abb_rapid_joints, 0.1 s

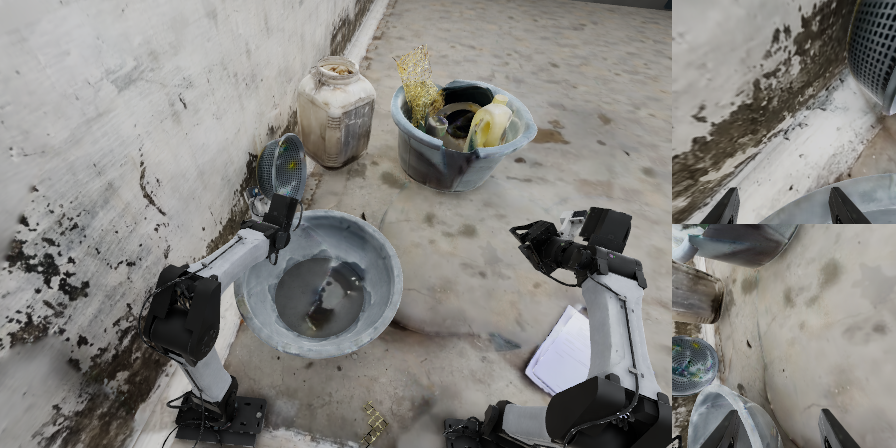R joints -19 78 78 -45 -30 36, 376 -354 291, 75 26 -61, -35 -62 -70, 51. L joints -15 96 70 -25 -43 -32, 436 314 181, 62 54 -57, 58 -80 -13, 57. Camera -130 57 895, 64 3 -77, 9 -100 3
T_ROB_R: MoveAbsJ [-19.3,78.2,78.4,-44.8,-29.5,35.6], vmax, fine, tool0;
T_ROB_R: g_MoveTo 51.2;
T_ROB_L: MoveAbsJ [-15.0,96.4,70.3,-25.3,-42.9,-31.8], vmax, fine, tool0;
T_ROB_L: g_MoveTo 57.4;

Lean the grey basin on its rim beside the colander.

T_ROB_R: g_MoveTo 52.3;
T_ROB_L: MoveAbsJ [-11.5,84.7,62.1,-25.9,-31.8,-32.5], vmax, fine, tool0;
T_ROB_L: g_MoveTo 57.8;
